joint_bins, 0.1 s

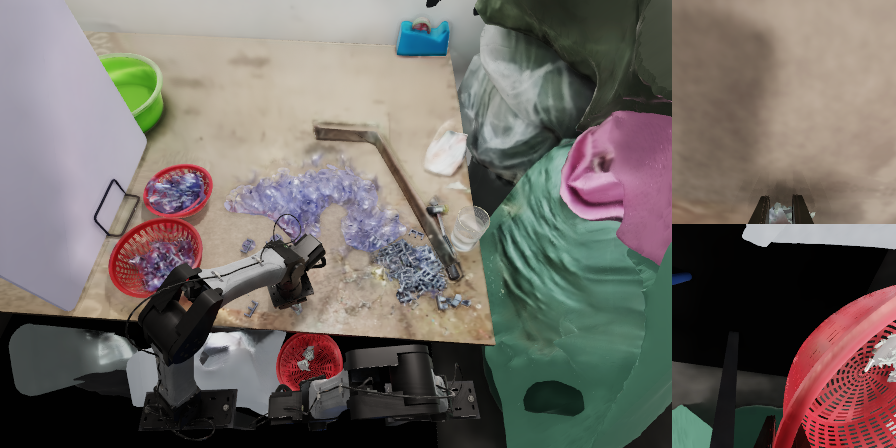R joints 92 110 43 -21 12 -12, 25 -13 -75, 21 3 -98, 95 24 21, 10. L joints -43 112 72 -52 0 -64, 247 47 14, -2 1 -100, 35 -94 -2, 14. Camera -81 -49 957, 51 -2 -86, -3 -100 1

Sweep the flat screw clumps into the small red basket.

128 128 128 128 128 128 4 119 125 123 130 128 119 39
